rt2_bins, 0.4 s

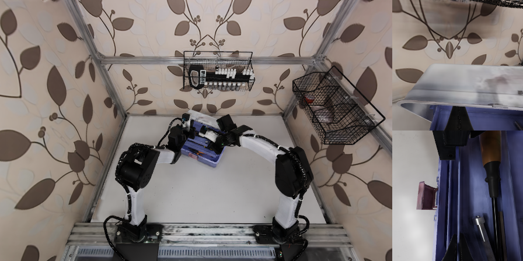R 382 -15 137, 27 53 -81, 89 -45 0, 2. L 506 75 192, 91 -41 -6, -41 -91 0, 0. Camera -127 45 885, 64 1 -77, 1 -100 -1

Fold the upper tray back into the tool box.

0 128 128 127 128 129 126 173 131 126 131 128 128 127 255
